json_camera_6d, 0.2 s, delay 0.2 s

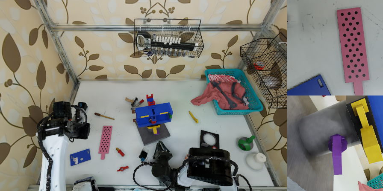R 83 253 863, -8 -68 73, 37 -70 -61, 21. L -267 158 754, 7 23 97, 99 9 -10, 26. Camera 893, -2 -63 -78
{"right": {"position": [0.083, 0.253, 0.863], "rotation": [-0.925, -0.225, -0.306, 0.372, -0.697, -0.613], "gripper": 0.021}, "left": {"position": [-0.267, 0.158, 0.754], "rotation": [0.112, -0.969, 0.221, 0.991, 0.093, -0.096], "gripper": 0.026}}

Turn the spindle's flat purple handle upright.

{"right": {"position": [0.085, 0.254, 0.862], "rotation": [-0.927, -0.231, -0.296, 0.370, -0.688, -0.624], "gripper": 0.022}, "left": {"position": [-0.265, 0.149, 0.759], "rotation": [0.131, -0.974, 0.183, 0.987, 0.111, -0.116], "gripper": 0.025}}
